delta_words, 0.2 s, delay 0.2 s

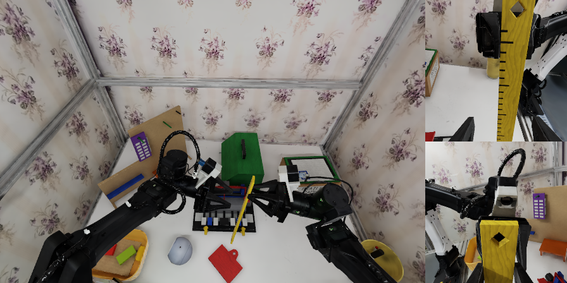R 107 501 289, -97 -10 22, 20 21 96, 25. L 41 550 301, 96 12 -24, -20 -27 -94, 56. Camera 851, 0 72 70, 100 1 0

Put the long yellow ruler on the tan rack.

R up 1 tipaway 0 close 25 L right 1 up 11 near 3 tipaway 3 cw 2 tipright 2 open 1
